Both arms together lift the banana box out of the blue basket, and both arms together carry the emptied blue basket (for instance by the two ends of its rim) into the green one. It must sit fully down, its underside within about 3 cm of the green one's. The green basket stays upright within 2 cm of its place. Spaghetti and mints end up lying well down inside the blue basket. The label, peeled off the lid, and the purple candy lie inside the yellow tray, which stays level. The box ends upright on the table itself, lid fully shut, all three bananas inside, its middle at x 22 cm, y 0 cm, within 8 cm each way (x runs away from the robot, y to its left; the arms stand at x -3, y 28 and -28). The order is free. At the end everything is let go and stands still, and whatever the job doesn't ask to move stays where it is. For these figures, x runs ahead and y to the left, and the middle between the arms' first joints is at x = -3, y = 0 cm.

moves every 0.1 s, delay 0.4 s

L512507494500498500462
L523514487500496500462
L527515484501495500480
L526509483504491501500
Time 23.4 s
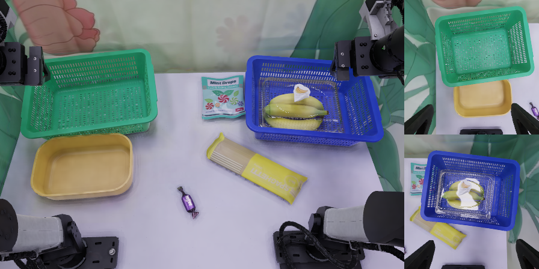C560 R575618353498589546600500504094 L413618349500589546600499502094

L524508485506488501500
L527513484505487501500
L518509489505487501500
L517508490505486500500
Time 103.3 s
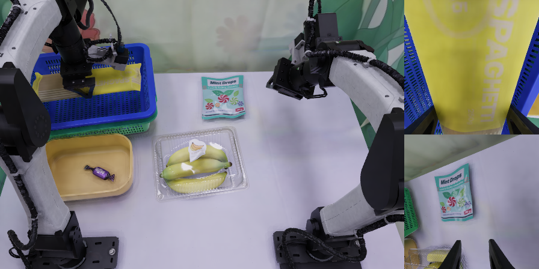C560 R545658375466585541590542487032 L428654375498600501516501401081

L501535505
L501537506
L501537504
L502526505502501498490
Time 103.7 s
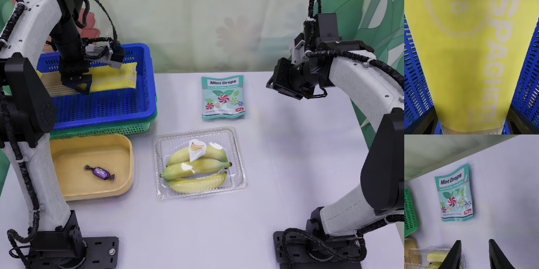C560 R545658375466585541590542487032 L424661381498600498515499401081

L502521506503501498490
L502518505503501498490
L501518502
L501515500
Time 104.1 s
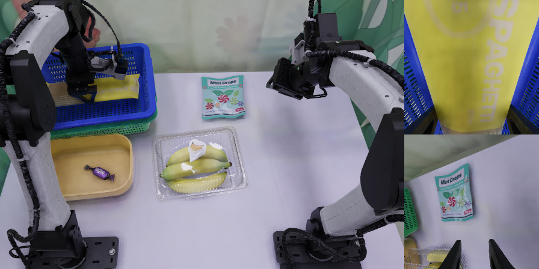C560 R545658375466585541590542487032 L424672381498600497515497401081

L502513500
L501512499
L501513498
L501514498
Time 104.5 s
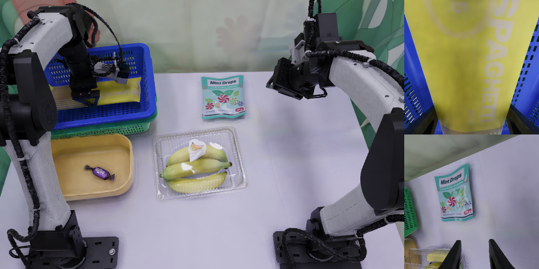C560 R545658375466585541590542487032 L424677383498600499514499401081

L501514498
L501511498
L501508497
L501505497
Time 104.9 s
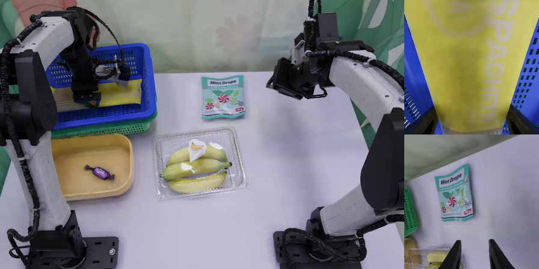C560 R545658375466585541590542487032 L424679383498600499514500401081

L501504497499501498514
L501503497499501498514
L501503497499500498511
L501503497
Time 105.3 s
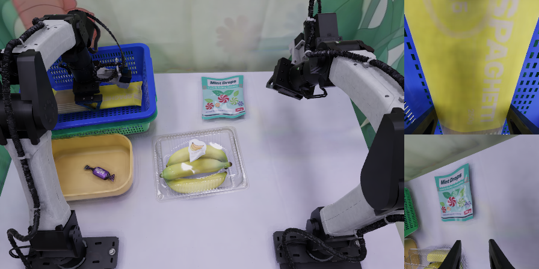C560 R545658375466585541590542487032 L424682383498600500514500401081

L502503496
L503503497
L503501498
L503499500
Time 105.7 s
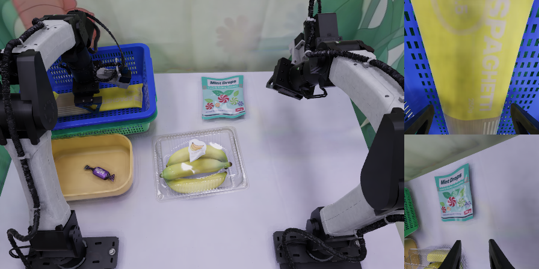C560 R545658375466585541590542487032 L424682383498600500514500401093

hold
hold
hold
hold
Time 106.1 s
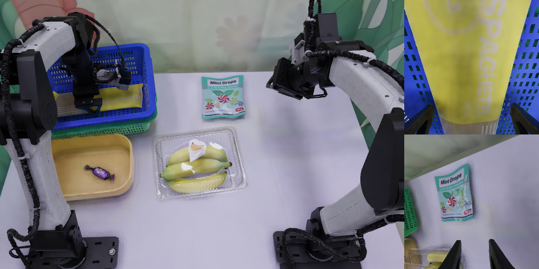C560 R545658375466585541590542487032 L424683383499600499514499401093

hold
L500484498502500500500
L500469497
L500466497503500500500
L500452495504500500500
L500442495506500500500
L501435494506500500500
L501445493505500500500
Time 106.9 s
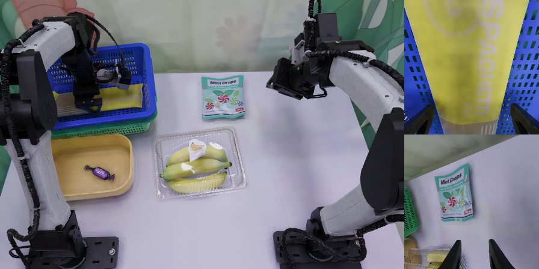C560 R545658375466585541590542487032 L424682382500600499514499401093

L509452485503499500500
L517457477501497500500
L523455473501495499500
L520461478501495500500
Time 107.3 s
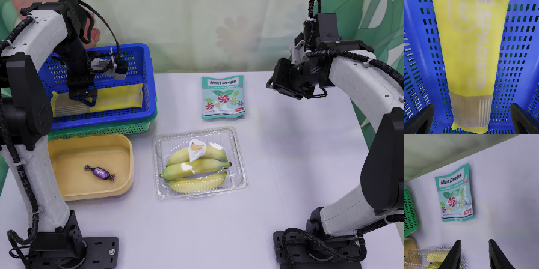C560 R545658375466585541590542487032 L424670383500600504514504401093

L523470476501493499467
L527480474500491499467
L534486469499490499482
L529489472499492499500
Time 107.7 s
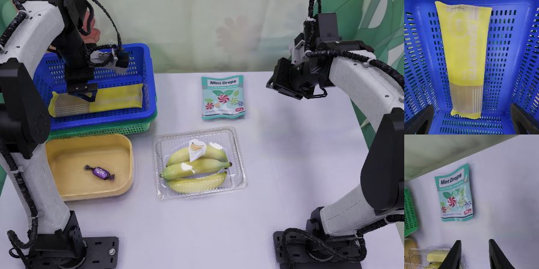C560 R545658375466585541590542487032 L429660379500600506515506401093

R499504499499499503500 L528490472499490499500
R498508500498498506500 L528491472499489499500
R495512499498497509500 L532492469499488499500
R496512499498497508500 L527491475500490499500
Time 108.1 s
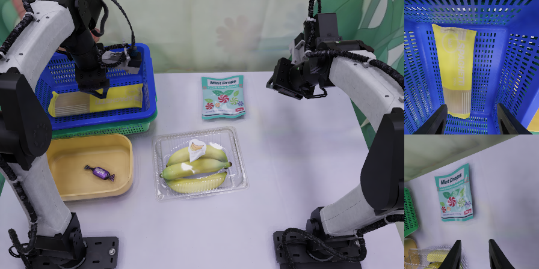C560 R545658375466585541590542487032 L438656373501600506519506402060

R493514498498496510500 L527491475500489499500
R492518497498495512500 L528492475500488499500
R492522496497495515500 L532493471500488499500
R492519496497495513500 L527492476500490499500
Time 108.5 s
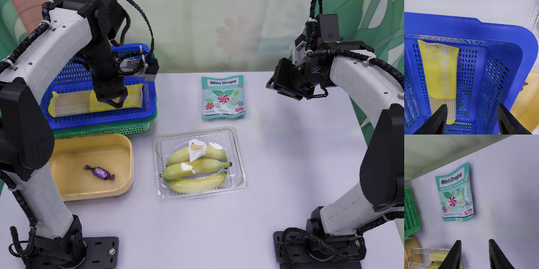C560 R545660375463584539588545487032 L449657366501600504525503403060

R491517496498494513500 L526491477500489499500
R489516497499494514500 L527492476500488499500
R490519496498494516500 L531492472500487499500
R491516495498494513500 L526492475500490499500
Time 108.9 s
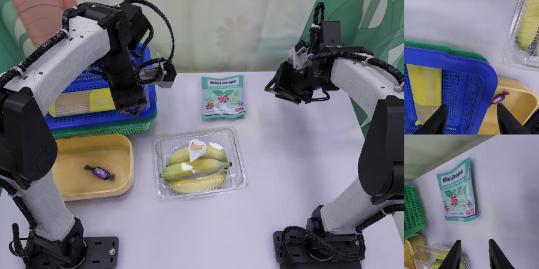C560 R545664375454581536583553486032 L459657359501600502531502405060

R491515495499494514500 L525492475500489498500
R490514495499494515500 L526492475500488498500
R490518494498494517500 L530493472500487499500
R491516493498494514500 L526492476501490498500
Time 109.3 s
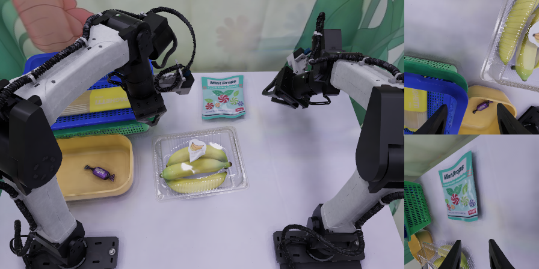C560 R543669376445577533577562485032 L469657352502600501538500407060

R490515492498494515500 L526497479501490498500
R490513493499494515500 L527501483501489498500
R490514493499494515500 L529504484501490499500
R491514492498495515500 L530507486501491499500
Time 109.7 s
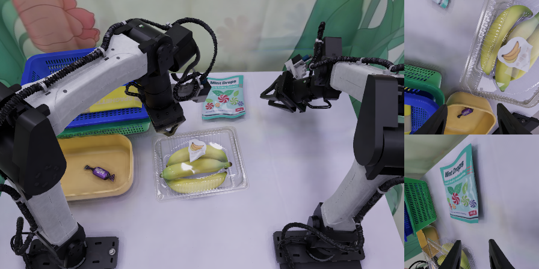C560 R542674376435571529570570485032 L479657345502600500544499410060

R492508492499495511500 L521507494500493499500
R492506492500496510500 L517510501501494499500
R493505492500496510500 L515510504502495499500
R493506492499497510500 L515511504502496499500
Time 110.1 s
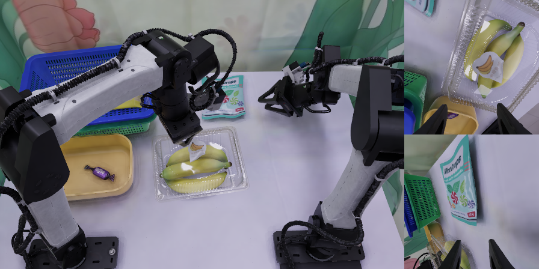C560 R541678377427564525562577486032 L487658339503600500549498413060

R494507491498497509500 L515512503502498499500
R494505491498497508500 L513512503
R495504491499497508500 L511511502
R495504492499497508500 L510512501
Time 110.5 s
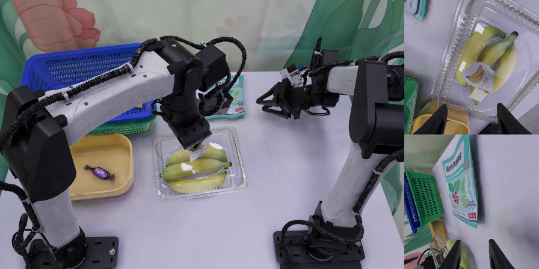C560 R540680377423559524557581487032 L491660337503600499553498415060

R496504492499497507500 L510512501
R495504492499497507500 L510512501
R496502493499498506500 L508509501
R496500493499498506500 L506507501
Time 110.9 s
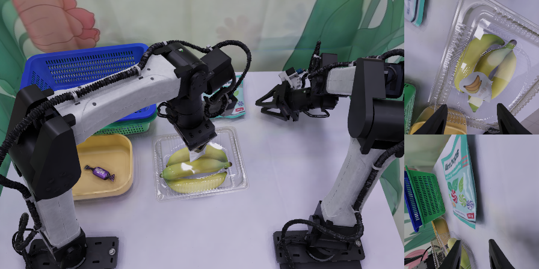C560 R540682376420556522554583486032 L494663338504600500553498415060

R496499494500498505500 L504505501
R497500494499498505500 L504505501
R497500494499498504500 L503505501
R497500494499499504500 L503505500
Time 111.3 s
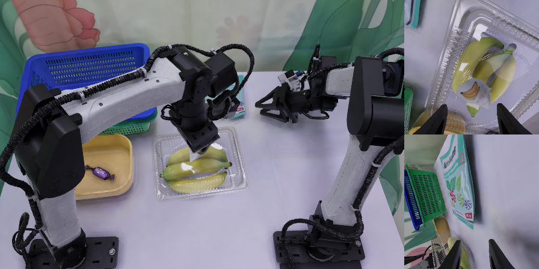C560 R539683376419554521552584486032 L495665338504600500553498415060

R498499495 L503504501
R498500495 L501503501
R499501495 L500501502
R499502496
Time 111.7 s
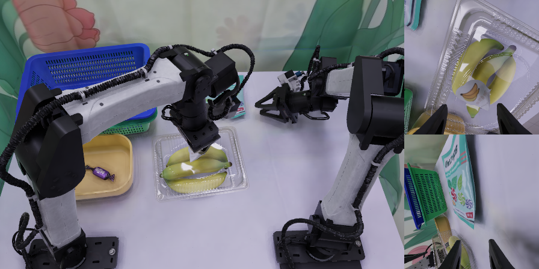C560 R539683376417552521551585487032 L496665338505600500553498416060

R500501498
hold
hold
hold
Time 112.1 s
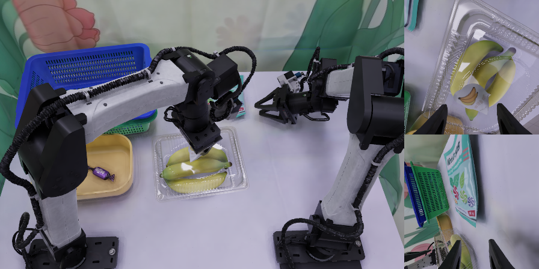C560 R538683375416550520549586487032 L497666338505600500554498416060

R495505502 L499501500500499501500
R489511504 L498503500499498501500
R484514505 L498503500
R480515508 L498503500
R479510509 L498503500
R481506511 L498502500
